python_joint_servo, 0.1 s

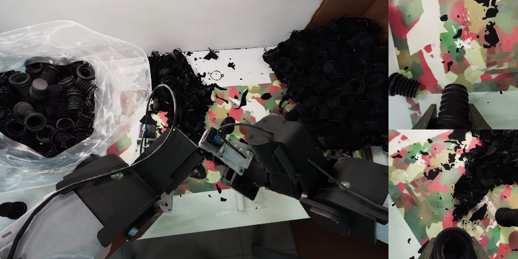R joints 44 86 46 -12 -2 -15, 267 -44 82, 41 45 -79, 83 -54 12, 35. L joints -48 92 60 -53 -15 -41, 228 121 75, 26 9 -96, -9 -99 -12, 34. Camera 148 48 541, 39 -7 -92, -9 -100 4
right.servo_j([0.767, 1.506, 0.810, -0.218, -0.040, -0.256])
right.gripper.move(0.035)
left.servo_j([-0.838, 1.600, 1.055, -0.919, -0.254, -0.722])
left.gripper.move(0.034)

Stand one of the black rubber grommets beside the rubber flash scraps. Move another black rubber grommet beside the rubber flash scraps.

right.servo_j([0.818, 1.507, 0.621, 0.119, -0.045, -0.115])
right.gripper.move(0.020)
left.servo_j([-0.727, 1.767, 1.225, -1.052, -0.086, -0.486])
left.gripper.move(0.020)
